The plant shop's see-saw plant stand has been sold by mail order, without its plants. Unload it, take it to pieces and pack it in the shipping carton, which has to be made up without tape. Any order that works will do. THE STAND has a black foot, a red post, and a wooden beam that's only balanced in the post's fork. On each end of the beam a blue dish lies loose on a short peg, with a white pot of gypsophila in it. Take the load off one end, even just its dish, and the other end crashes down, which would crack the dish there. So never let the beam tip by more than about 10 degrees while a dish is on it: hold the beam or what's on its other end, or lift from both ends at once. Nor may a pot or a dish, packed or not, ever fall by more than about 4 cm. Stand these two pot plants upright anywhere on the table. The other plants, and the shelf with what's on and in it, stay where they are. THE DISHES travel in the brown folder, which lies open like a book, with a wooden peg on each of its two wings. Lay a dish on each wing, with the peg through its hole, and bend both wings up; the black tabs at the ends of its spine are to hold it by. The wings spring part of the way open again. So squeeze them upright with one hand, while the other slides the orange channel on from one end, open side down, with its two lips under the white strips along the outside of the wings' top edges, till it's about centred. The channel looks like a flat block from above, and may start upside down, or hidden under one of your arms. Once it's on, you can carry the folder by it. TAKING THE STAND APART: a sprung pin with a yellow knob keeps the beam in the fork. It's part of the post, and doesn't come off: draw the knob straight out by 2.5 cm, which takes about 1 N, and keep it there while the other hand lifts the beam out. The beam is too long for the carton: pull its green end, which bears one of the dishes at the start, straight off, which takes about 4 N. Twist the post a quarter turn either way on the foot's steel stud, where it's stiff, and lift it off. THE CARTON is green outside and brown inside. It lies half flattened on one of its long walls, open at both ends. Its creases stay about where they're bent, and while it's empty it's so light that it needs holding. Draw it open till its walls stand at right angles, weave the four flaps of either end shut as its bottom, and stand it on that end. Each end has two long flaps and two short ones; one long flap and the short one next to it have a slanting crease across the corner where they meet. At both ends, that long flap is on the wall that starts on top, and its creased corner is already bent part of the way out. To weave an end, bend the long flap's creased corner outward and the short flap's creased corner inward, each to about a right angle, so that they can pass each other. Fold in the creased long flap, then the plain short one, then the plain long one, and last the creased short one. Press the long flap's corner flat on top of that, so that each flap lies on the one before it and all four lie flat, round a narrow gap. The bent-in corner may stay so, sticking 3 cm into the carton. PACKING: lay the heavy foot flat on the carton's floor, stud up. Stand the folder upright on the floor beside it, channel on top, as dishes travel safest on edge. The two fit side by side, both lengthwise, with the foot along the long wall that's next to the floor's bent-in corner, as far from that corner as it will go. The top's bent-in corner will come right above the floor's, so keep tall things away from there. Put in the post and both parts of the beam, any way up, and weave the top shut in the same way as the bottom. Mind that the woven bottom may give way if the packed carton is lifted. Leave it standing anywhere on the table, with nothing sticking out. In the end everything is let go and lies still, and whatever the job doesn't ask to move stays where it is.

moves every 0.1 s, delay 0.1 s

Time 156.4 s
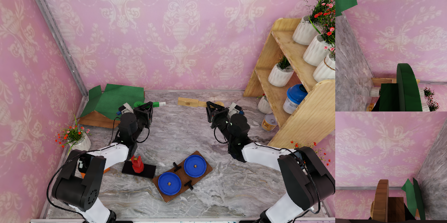C551 R546664393459502591499600497017 L482665396540508591503400507017

R522505471483506506500 L480476468486508508500
R524516470479507506500 L480487470481509510500
R522526474478506504500 L485497475480509509500
R523530474476506504500 L485499474479509509500
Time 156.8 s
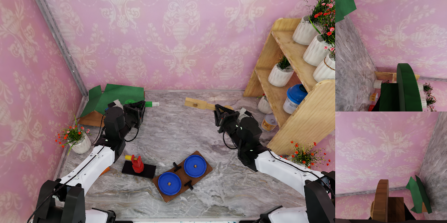C551 R552658384463506593491599490017 L475655388543517589509401514017

R525532472475507504500 L485502472478510509500
R526533473476507503500 L485501474480509509500
R529533471476507504500 L484498474481510508500
R530536470475507504500 L484498473481510508500
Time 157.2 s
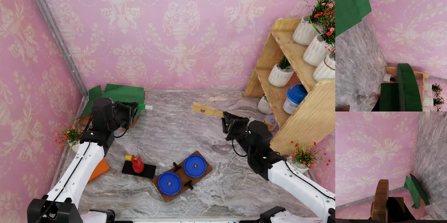C551 R559659376467518593483595475017 L469653383546535582518406530017

R528537470475506504500 L483499474482510508500
R527537468475505504500 L484504476481510508500
R526539466475504505500 L484511477479511508500
R525539466475504505500 L484513478479510507500
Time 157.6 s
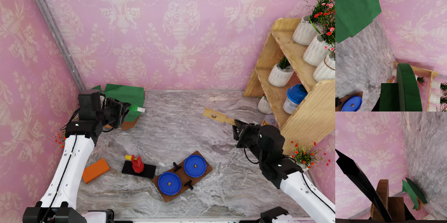C551 R571663366475532591474589462017 L461650378547552571530414543017

R525540465475503506500 L484514478479510507500
R524540464474503507500 L484513477479510507500
R523539465475502507500 L485513478480510507500
R521539463475502507500 L484516478480510507500
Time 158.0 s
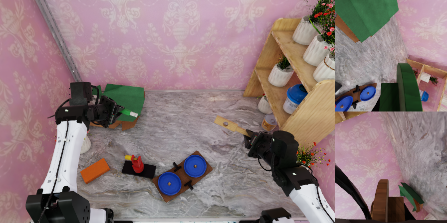C551 R581668357480545587465580450017 L454652376546567558540426554017

R520537463475501508500 L484519478480510506500
R517534464476500508500 L485519479480509506500
R516532464477500509500 L484522480480509506500
R515529464478499509500 L483525481480509507500
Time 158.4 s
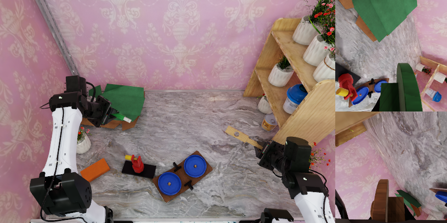C551 R592678348484561578455566440017 L449657374545578543549438561017

R512523467481498509500 L483525481481507507500
R511523467481498509500 L482530482480507508490
R510524467480497510500 L481533482479508509490
R508523470481497511500 L482530485481507508504
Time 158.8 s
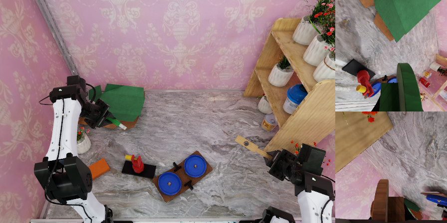C551 R600683340486569571447555435017 L445665372542586528557451565017

R506523472481497511490 L482535485481506508490
R504522472483497512490 L483537484481506508493
R504520474484498511504 L484537485481506508493
R504520476484499511500 L485542485480506508493
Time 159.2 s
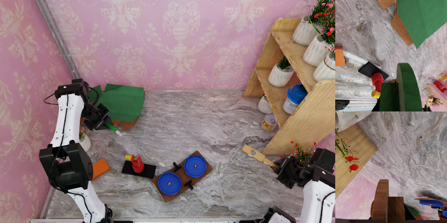C551 R608691332484581557439537430017 L439677372535593511566467567017

R502518478485499511490 L486545484480506507490
R503518479485500512490 L487546483480506507490
R500513483488500510490 L491535484484504505490
R499513484487501509490 L492536486485504505490
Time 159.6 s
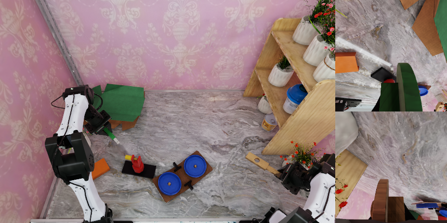C551 R612698327479586546435523428017 L435691370529596496572481567017

R499514484486502509490 L492538486485504506490
R502518482483503510490 L493545486484504506490
R500514484486503510490 L495537486485504505490
R498514486488502509490 L497533486487503504490
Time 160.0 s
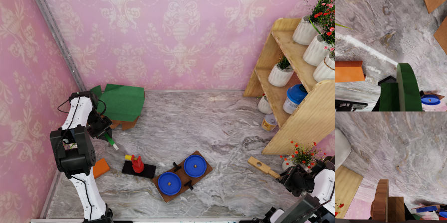C551 R615703325477590537432512428017 L433703369523596486575492566017

R496513488490501508490 L497527488489503503490
R495515489491501508490 L498527486490502503490
R493512490492501508490 L499521486490502502490
R491514490493501508490 L500519486491501501490
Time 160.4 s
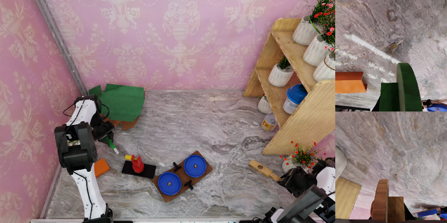C551 R617706324477591534430509429017 L432710369521596482576496565017

R489516489493501508490 L500516488492501501490
R487518489493501509490 L501516486492501500490
R488514489494501508490 L501513485491500500490
R488512490494501508490 L501512485491500500490
